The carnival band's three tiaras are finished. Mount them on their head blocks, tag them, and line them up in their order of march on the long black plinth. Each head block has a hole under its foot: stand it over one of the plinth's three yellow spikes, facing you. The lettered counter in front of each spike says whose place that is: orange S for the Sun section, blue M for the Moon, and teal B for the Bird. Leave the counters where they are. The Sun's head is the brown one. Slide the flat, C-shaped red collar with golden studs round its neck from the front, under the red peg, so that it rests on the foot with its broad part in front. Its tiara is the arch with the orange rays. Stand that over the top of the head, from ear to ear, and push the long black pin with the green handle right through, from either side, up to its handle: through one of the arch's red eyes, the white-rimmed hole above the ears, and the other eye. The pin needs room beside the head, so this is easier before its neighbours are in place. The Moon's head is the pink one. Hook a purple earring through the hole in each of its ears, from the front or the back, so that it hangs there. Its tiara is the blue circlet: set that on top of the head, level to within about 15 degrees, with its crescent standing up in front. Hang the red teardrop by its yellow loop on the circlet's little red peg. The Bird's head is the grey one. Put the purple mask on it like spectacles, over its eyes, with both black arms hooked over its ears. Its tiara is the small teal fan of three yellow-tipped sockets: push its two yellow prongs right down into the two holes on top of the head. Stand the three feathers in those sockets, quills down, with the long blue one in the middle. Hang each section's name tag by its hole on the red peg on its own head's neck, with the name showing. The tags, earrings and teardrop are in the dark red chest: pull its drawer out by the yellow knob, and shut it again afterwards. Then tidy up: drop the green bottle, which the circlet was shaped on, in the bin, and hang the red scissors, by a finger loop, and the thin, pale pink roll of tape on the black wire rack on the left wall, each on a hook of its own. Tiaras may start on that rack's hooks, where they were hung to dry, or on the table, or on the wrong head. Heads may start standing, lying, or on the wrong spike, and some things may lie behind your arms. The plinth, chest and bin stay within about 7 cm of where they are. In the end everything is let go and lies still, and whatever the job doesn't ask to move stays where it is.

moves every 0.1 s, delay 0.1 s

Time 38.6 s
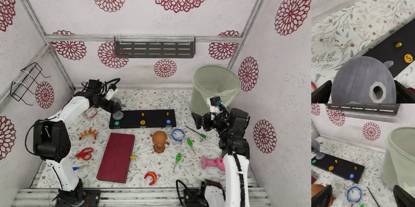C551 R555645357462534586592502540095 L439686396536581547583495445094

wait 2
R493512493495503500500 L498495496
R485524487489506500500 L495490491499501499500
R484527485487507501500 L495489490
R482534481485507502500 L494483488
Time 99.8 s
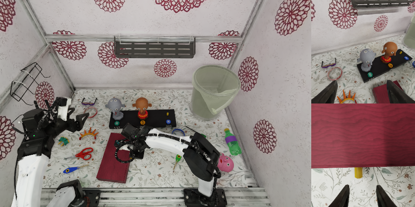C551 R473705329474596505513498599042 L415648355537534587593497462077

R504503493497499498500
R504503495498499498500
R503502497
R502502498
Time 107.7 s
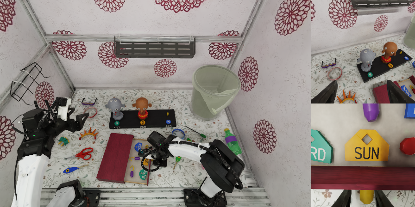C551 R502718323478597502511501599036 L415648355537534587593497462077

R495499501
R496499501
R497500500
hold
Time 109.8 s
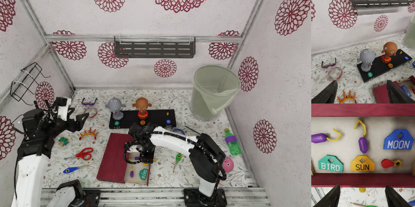C551 R489704326494600500513501599070 L415648355537534587593497462077

R502504499501499493500
R501504498501499493500
R501504499501499494500
R501503499501499494500
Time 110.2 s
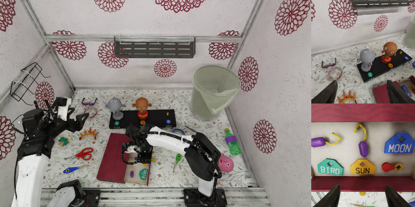C551 R487706326497600499512501599070 L415648355537534587593497462077

R503503499501499494500
R505502499501499495500
R507501499501499495500
R508500499501500495500
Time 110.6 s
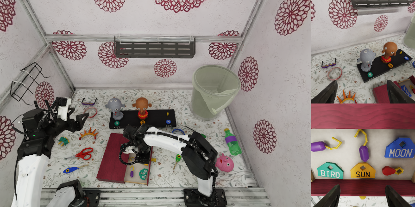C551 R486707326497600499512501599070 L415648355537534587593497462077

R508500499501500495500
R508500499500499495500
R507500499500499496500
R505500499
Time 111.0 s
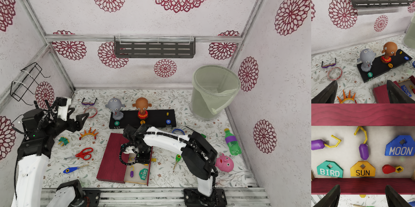C551 R487707325500600499512501599070 L415648355537534587593497462077

R503500499
hold
hold
hold
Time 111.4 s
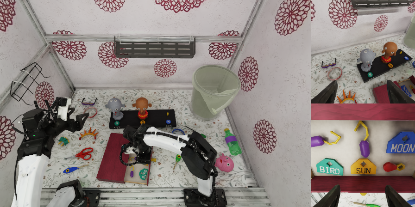C551 R488707325502600499512500599070 L415648355537534587593497462077

hold
R497510502501500502500
R495519504502500503500
R495524504502500503500
R497525503
R497521502
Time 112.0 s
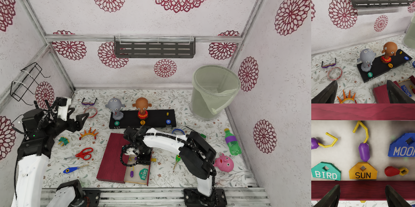C551 R488712325501600500512500599070 L415648355537534587593497462077

R498517502
R498514501501500501500
R500513500
R501513500
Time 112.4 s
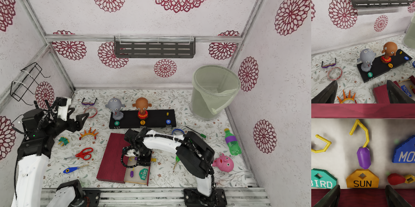C551 R487715326501600500512500599070 L415648355537534587593497462077

R503513499499501499500
R503514499
R502511499
R502508499
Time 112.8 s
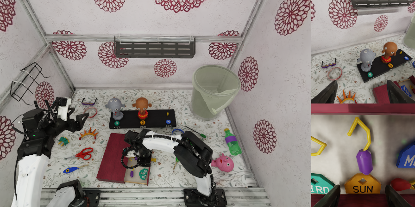C551 R488718325502600500512500599070 L415648355537534587593497462077

R502505499
R502505499
R502505499
R502505499
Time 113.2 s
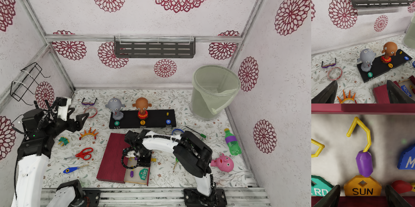C551 R488719325501600500512500599070 L415648355537534587593497462077

R502503500
R501502500500500500476
R502502500500500500476
R502502500500500500486
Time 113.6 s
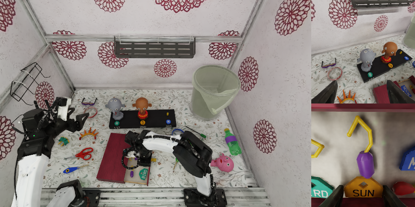C551 R488719325501600499512500599055 L415648355537534587593497462077

R502502500500500500492
R502502500500500499492
R502501500500500499492
hold
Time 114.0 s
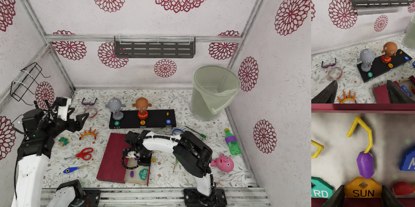C551 R488719325501600500512500599055 L415648355537534587593497462077

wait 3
R503487499
R506474499499501498490
R502460504502504502490
R498448508505506506490
R492443518511510513490
R490443524514513517490
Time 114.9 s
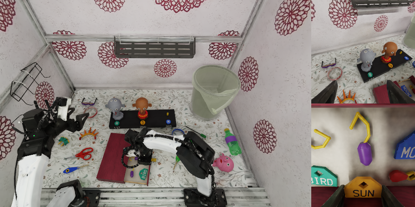C551 R488711326500600503515498599055 L415648355537534587593497462077

R490452528516515519490
R489459531516515520490
R489467532517515520490
R487470534517516521490
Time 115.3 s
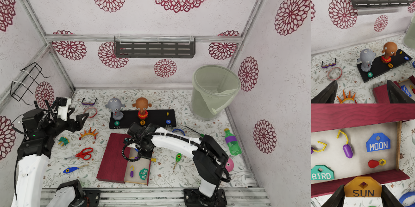C551 R488701333488598516529488595055 L415648355537534587593497462077

R485472536518516522490
R483471538519516524490
R483471540520516525490
R482470541521516526490
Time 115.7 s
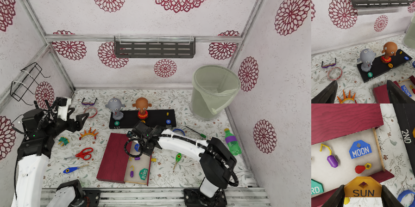C551 R488700340479593531544481588055 L415648355537534587593497462077

R481469542522516526490
R480469543522516527490
R480467544523516528490
R480466545524517528490
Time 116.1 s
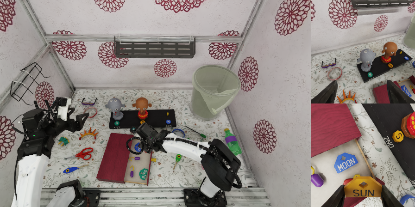C551 R488701348472584547558476578055 L415648355537534587593497462077

R480463545524517529490
R480463545524517529490
R482466545524517529490
R484470544523517528490
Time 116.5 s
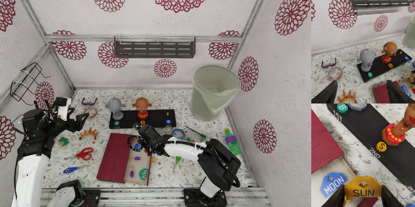C551 R486700356466569564573476564055 L415648355537534587593497462077

R486471544523517528490
R486468544524517528490
R487466545525517529490
R488465544525517529490
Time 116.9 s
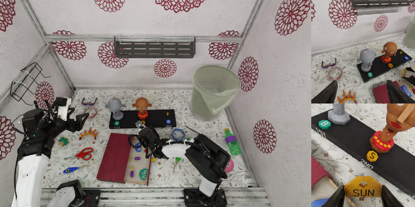C551 R485704365468554578584478550055 L415648355537534587593497462077

R489465545525517530490
R491464544524516529490
R492461535521512525490
R491457533520511524490
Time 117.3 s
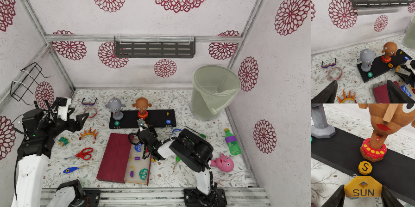C551 R485708374473540588592483536055 L415648355537534587593497462077

R490455531519510523490
R490461531518509522490
R493466527515508519490
R495467521513506517490
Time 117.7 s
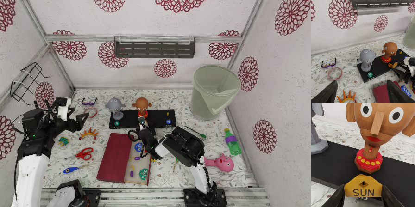C551 R483707380476529593595489528055 L415648355537534587593497462077

R494466519512505515490
R494468518511504514490
R494472518511504513490
R495475518510504513490
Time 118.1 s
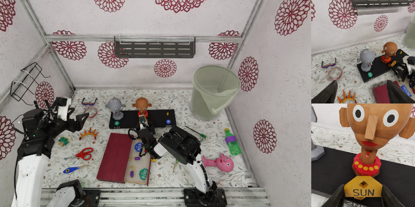C551 R483706382478525594597492525055 L415648355537534587593497462077

R495475517510504512490
R495473515509503512490
R495470513509503512490
R495470511509502511490
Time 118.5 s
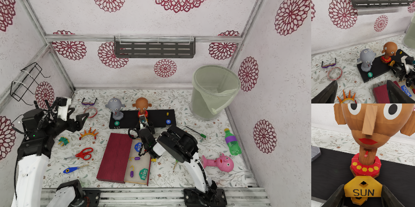C551 R483708384479523595597493523055 L415648355537534587593497462077

R495470511508502511490
R495471510508502511490
R495472510508502510490
R495475508507501509490
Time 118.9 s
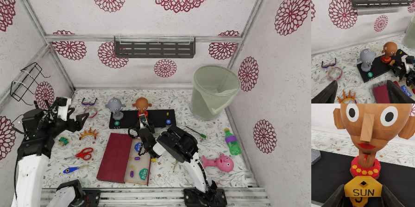C551 R483705385479520596597496522055 L415648355537534587593497462077

R497482505505501507490
R499490502503500504490
R499495501
R500498500
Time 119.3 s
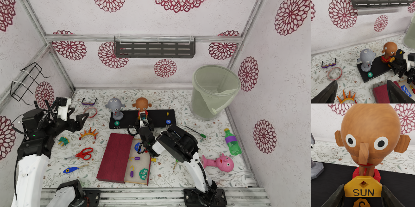C551 R482700386479514597598501521055 L415648355537534587593497462077

hold
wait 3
R499501502499499501490
R498502504498499503490
R498502505497498502490
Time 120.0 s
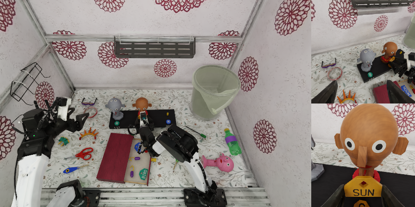C551 R482700387479514597598502521055 L415648355537534587593497462077

R496503506497497500490
R496505503497497498490
R496505501497497498490
R496505499498498498490
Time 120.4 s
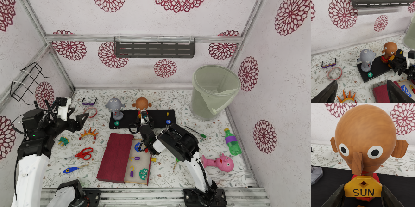C551 R482699389478514597598504521055 L415648355537534587593497462077

R497505499498498498490
R497504499498498498490
R497504499498498498490
R497504499
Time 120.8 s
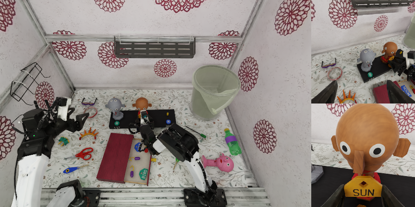C551 R482700388478515596597503522055 L415648355537534587593497462077

R498502500
hold
hold
hold
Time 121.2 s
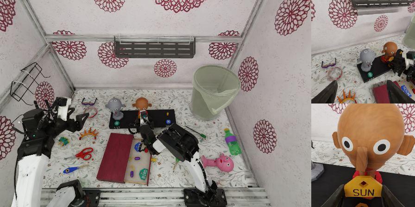C551 R482701388477516596597503523055 L415648355537534587593497462077

hold
R500500502500500496490
R501502504500499493490
R501503506498499495490
